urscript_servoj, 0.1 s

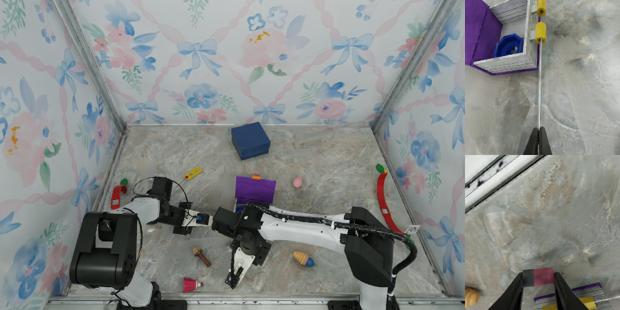R joints 66 111 83 -64 1 -83, 144 20 58, -1 -2 -100, 51 86 -3, 32. L joints -3 90 40 -28 46 99, 258 170 40, 11 -73 -68, -94 15 -31, 3. Camera -119 70 881, 62 0 -78, 0 -100 0
servoj([1.1577, 1.9347, 1.4560, -1.1126, 0.0109, -1.4532]) # right
rq_move(166) # right
servoj([-0.0498, 1.5647, 0.6974, -0.4816, 0.8051, 1.7259]) # left
rq_move(247) # left

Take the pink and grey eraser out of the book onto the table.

servoj([1.1582, 1.9040, 1.3601, -0.9984, 0.0117, -1.4341]) # right
rq_move(180) # right
rq_move(255) # left
